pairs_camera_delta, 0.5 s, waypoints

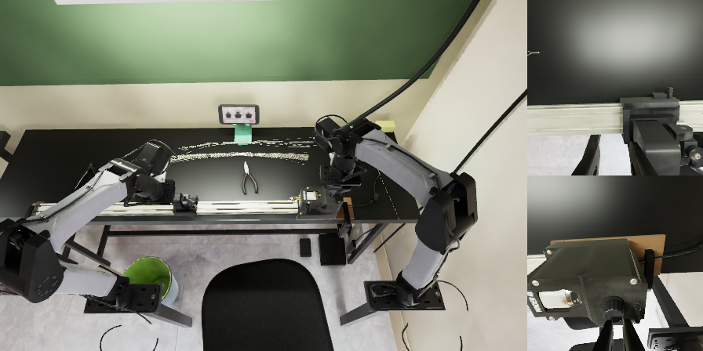R 208 42 867, 4 54 84, 100 1 -6, 10. L -298 66 909, 3 27 96, 100 0 -3, 28. Camera 909, -2 -51 -86

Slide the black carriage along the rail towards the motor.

R: position x=-2 y=+1 z=+3 rotation rx=+1.1 ry=-0.6 rz=+0.9 grip=-1 | L: position x=+14 y=+4 z=+9 rotation rx=-1.0 ry=-1.6 rz=-0.5 grip=+1
